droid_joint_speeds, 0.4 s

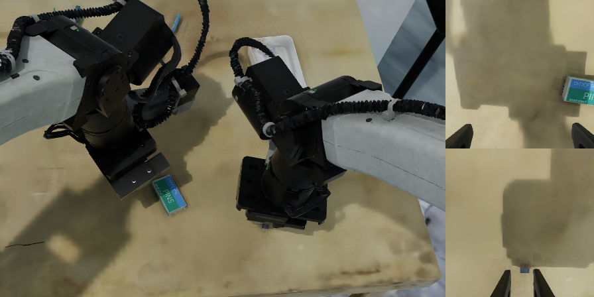R joints 26 105 66 -51 0 37, 289 -171 24, 2 2 -100, -20 -98 -2, 21. L joints -39 126 101 -52 0 20, 374 11 45, 18 -15 -97, -84 -53 -8, 93. Camera -2 8 703, 49 -16 -85, -8 -99 14

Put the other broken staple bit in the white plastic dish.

[0.00, 0.10, 0.00, 0.03, -0.01, -0.01, 0.78, 0.14, 0.09, 0.04, 0.00, -0.02, 0.00, 0.00]
